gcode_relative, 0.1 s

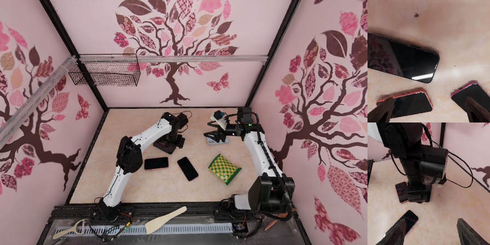R 322 -180 274, 34 86 -39, 93 -37 0, 65. L 348 15 88, 6 7 -100, -26 -96 -9, 92. Camera -130 -45 877, 64 -2 -77, -2 -100 0

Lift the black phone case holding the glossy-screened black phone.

T1 G91 G1 X0.0 Y0.0 Z0.0 A0.0 B0.0 C0.0 S65.3
T2 G91 G1 X6.6 Y8.4 Z1.0 A-0.4 B0.1 C8.4 S92.6
